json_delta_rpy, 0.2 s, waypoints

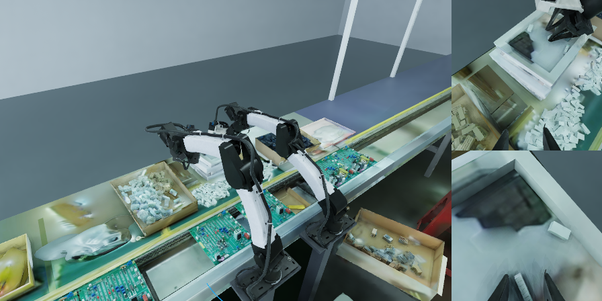R 622 -77 95, 50 34 -80, 76 -61 22, 33. L 497 151 187, 53 -52 -67, -70 -71 0, 33. Camera -310 550 824, 67 -48 -56, -58 -82 0

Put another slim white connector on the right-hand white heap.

{"right": {"position": {"x": 0.0, "y": -0.1, "z": 0.0}, "rotation": {"roll": 0.0, "pitch": 0.1, "yaw": 0.0}, "grip": 0.29}, "left": {"position": {"x": 0.0, "y": -0.3, "z": 0.2}, "grip": 0.34}}
